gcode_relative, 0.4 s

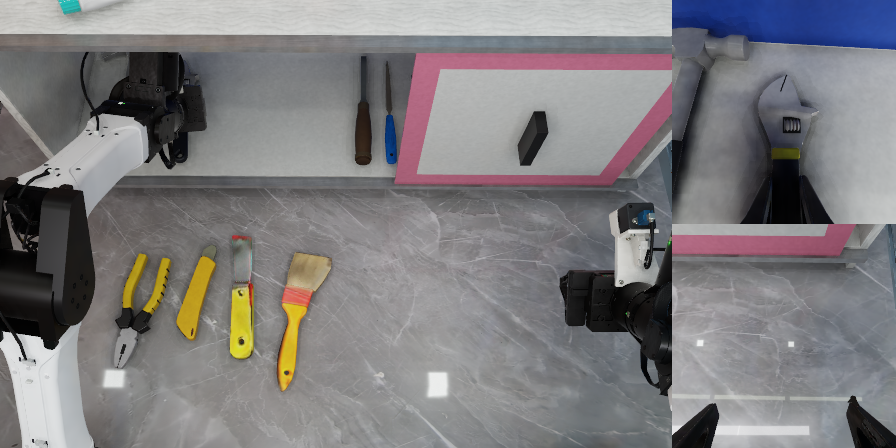R 262 -345 121, 57 0 -82, 0 -100 0, 92. L 583 247 63, 67 5 -74, 7 -100 0, 20. Camera -1 -9 879, 42 1 -91, 0 -100 -1

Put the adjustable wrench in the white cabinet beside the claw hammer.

T1 G91 G1 X0.0 Y0.0 Z0.0 A0.0 B0.0 C0.0 S92.9
T2 G91 G1 X1.3 Y0.7 Z1.8 A0.0 B-0.3 C0.2 S4.4
